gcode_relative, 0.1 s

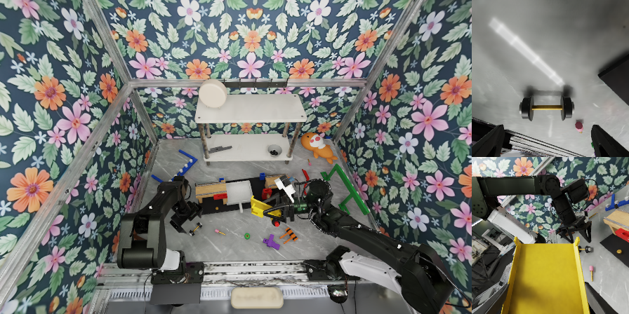R 165 -31 252, -3 100 -9, 78 -3 -63, 68. L 185 270 60, -16 -21 -97, 75 -66 2, 86. Camera -125 84 908, 63 -1 -78, -2 -100 0

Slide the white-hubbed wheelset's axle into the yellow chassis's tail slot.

T1 G91 G1 X0.4 Y0.7 Z0.1 A0.1 B0.1 C0.2 S51.5
T2 G91 G1 X0.0 Y0.0 Z0.0 A0.0 B0.0 C0.0 S87.3
